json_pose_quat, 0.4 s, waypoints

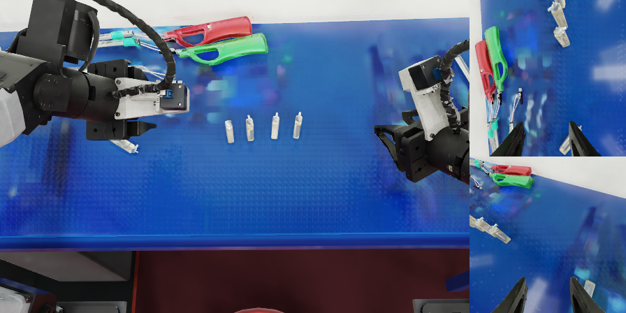R 268 -184 92, 66 42 -62, 48 -88 -8, 46. L 297 166 105, 31 -43 -85, -93 3 -36, 46. Camera -32 15 702, 39 4 -92, 0 -100 -5
{"right": {"position": [0.268, -0.184, 0.092], "rotation": [0.143, -0.878, -0.205, -0.409], "gripper": 0.046}, "left": {"position": [0.297, 0.166, 0.105], "rotation": [0.027, 0.641, -0.717, 0.275], "gripper": 0.046}}

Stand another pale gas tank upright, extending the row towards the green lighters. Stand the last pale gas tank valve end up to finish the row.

{"right": {"position": [0.266, -0.240, 0.067], "rotation": [-0.003, -0.906, -0.003, -0.423], "gripper": 0.040}, "left": {"position": [0.283, 0.215, 0.076], "rotation": [-0.070, 0.502, -0.862, -0.017], "gripper": 0.041}}
